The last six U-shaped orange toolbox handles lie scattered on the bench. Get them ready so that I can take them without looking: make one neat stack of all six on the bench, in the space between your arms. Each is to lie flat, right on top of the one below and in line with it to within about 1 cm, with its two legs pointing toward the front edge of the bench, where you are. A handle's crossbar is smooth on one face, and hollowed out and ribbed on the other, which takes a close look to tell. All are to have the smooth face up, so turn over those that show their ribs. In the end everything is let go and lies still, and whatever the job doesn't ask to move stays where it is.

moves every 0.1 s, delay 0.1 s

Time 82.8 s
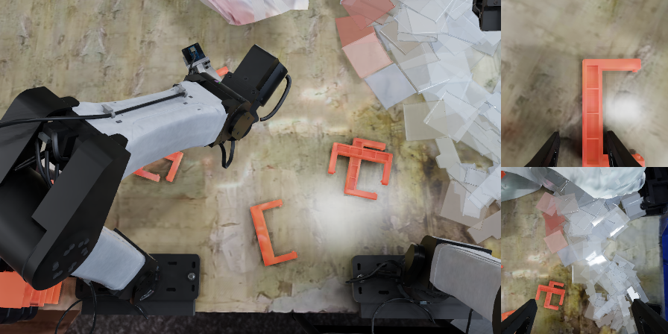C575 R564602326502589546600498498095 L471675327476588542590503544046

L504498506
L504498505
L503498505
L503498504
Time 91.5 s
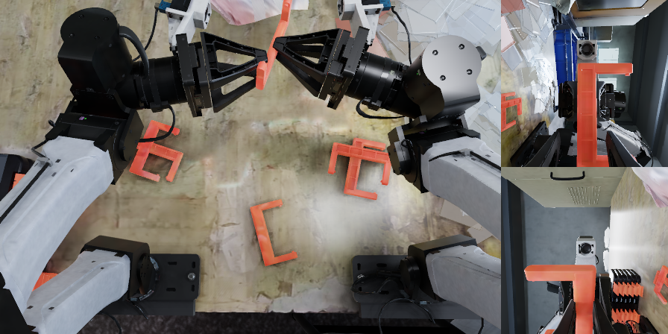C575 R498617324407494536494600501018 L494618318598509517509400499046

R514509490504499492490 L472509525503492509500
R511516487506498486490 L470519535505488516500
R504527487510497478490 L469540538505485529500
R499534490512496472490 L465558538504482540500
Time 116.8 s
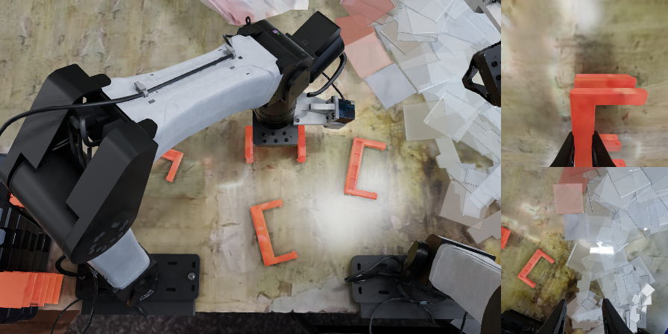C575 R564630318487595529591500542037 L498668314499600504499504400018

L500507498
L499506498
L499506498
L499506497
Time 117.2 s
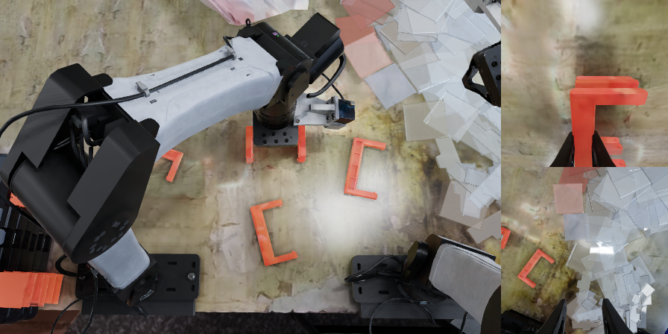C575 R564630318487595529591500542037 L498669314499600505499505400018

L499506497
L499505497
L500503499
hold
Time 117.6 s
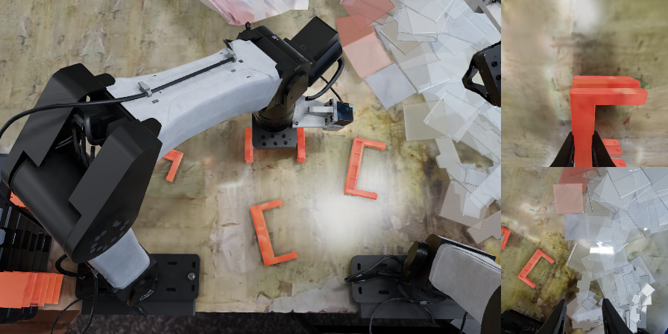C575 R564630318487595529591500542037 L497670314499600505500505400018

hold
hold
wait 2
L500500499499500500529
L500500499499500500529
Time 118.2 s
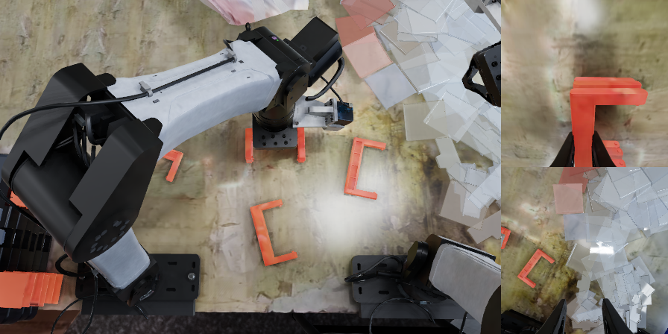C575 R564630318487595529591500542037 L498670314499600505500505400020

L500500499499500500523
hold
hold
hold
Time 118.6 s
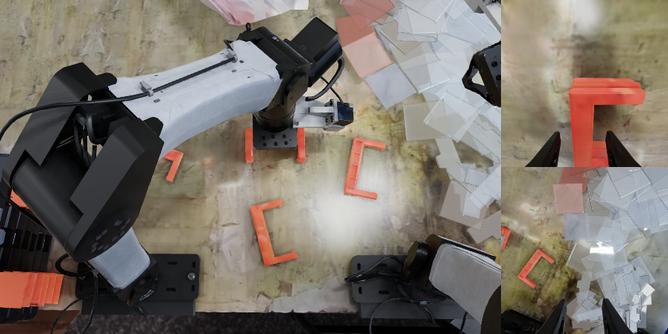C575 R564630318487595529591500542037 L498670314500600504500504400045

R494505497501503500509 L499495500
R489511493501506500509 L499491500
R474525484503514500505 L500481501500499498500
R462534478505521499500 L502470503501499496500
R456539475508528498500 L506459509503495484500
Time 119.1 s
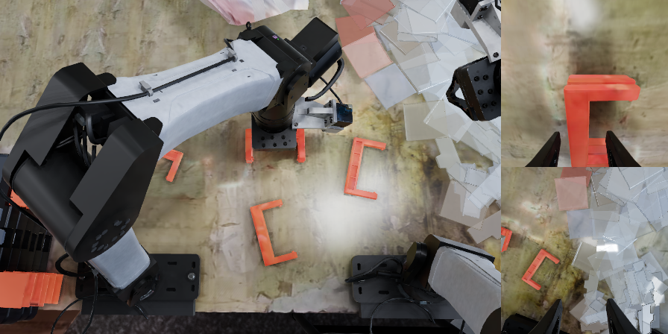C575 R558636314488595529593501536045 L497670313498600502500502400045

R459538480511533498500 L508450514506490472500
R465538486512537499500 L507444521509487458500
R470538490513539500500 L509445524512487449500
R474540492514540501500 L509442523517491444500
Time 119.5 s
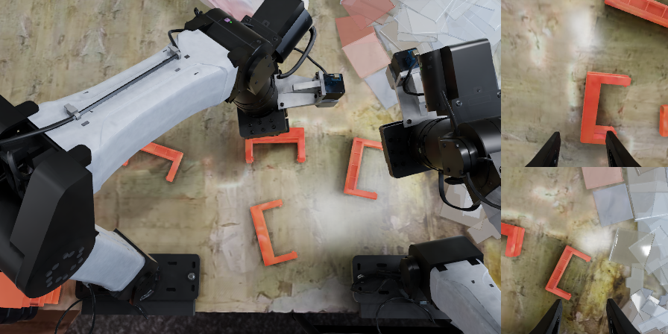C575 R541651302496594534598497520045 L496657316523597507512504401045

R475541493515540502500 L511434524523496442500
R480537498516536503500 L507422517532502442500
R484532503516532504500 L502411511539507443500
R492520509515525505500 L496410495546513449500
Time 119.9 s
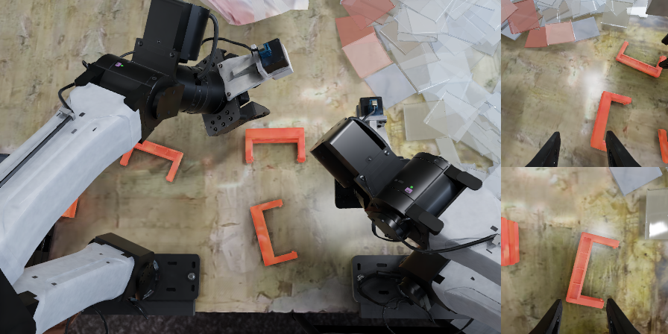C575 R531666294508592538600493497045 L492645320566571527528510405045

R496509512514518505500 L492411482551517456500
R498500513512511505500 L498427475547518468500
R499498510509506502500 L502440474542517478500
R502499507506504500500 L508456483530513487500
